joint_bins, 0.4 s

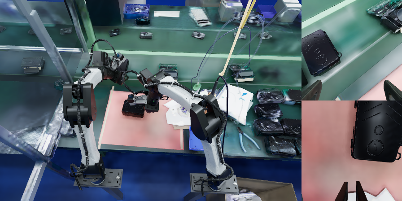R joints 41 121 105 -67 -9 -47, 310 49 92, -1 19 -98, 100 -1 -2, 12. L joints 4 117 88 -20 28 31, 532 217 110, 60 -43 -67, -61 -80 -3, 93. Camera -164 23 891, 56 2 -83, 5 -100 1

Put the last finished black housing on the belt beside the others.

129 101 90 129 136 128 33 132 132 139 86 157 182 255
